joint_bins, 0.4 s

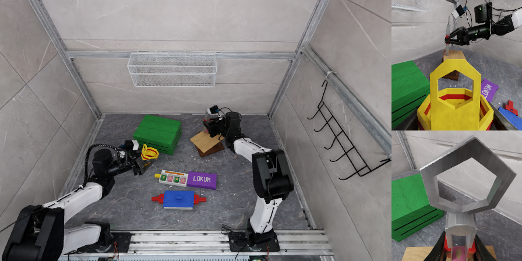R joints 12 105 67 18 -26 -10, 506 -126 192, 74 60 -31, 63 -78 1, 26. L joints -7 69 24 33 52 4, 299 136 199, 51 -85 -12, -85 -52 11, 67. Camera -138 -54 877, 65 -1 -76, -1 -100 1

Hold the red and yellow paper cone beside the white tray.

126 120 139 107 125 127 57 128 128 128 128 128 128 157
